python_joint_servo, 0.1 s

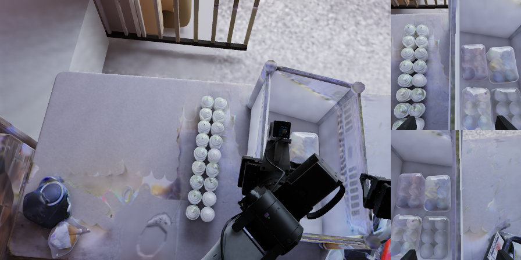R joints -42 98 102 -63 -27 -32, 357 -375 278, 65 2 -76, -4 -100 -6, 70. L joints -46 110 116 -63 -24 -36, 378 -143 275, 64 -7 -76, -6 -100 4, 70. Camera 202 3 895, 36 1 -93, 8 -100 2
right.servo_j([-0.740, 1.715, 1.782, -1.095, -0.465, -0.557])
right.gripper.move(0.070)
left.servo_j([-0.806, 1.926, 2.031, -1.102, -0.426, -0.633])
left.gripper.move(0.070)

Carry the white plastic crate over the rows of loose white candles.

right.servo_j([-0.738, 1.718, 1.778, -1.093, -0.461, -0.556])
left.servo_j([-0.806, 1.926, 2.031, -1.100, -0.427, -0.634])
